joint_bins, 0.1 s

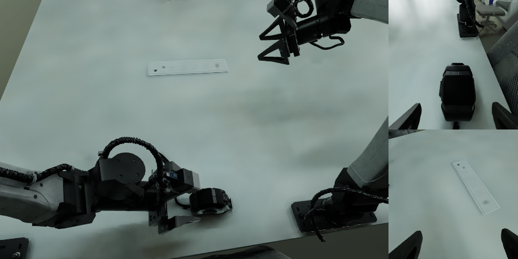R joints -4 108 89 -49 -52 -62, 426 -295 185, 28 77 -57, 94 -35 -1, 93. L joints -78 105 38 41 11 6, 59 -51 73, -1 -90 -43, -100 2 -1, 85. Camera -90 1 566, 55 -14 -83, -14 -99 7

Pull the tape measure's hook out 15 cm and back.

128 128 128 128 128 128 255 131 109 124 113 131 129 243
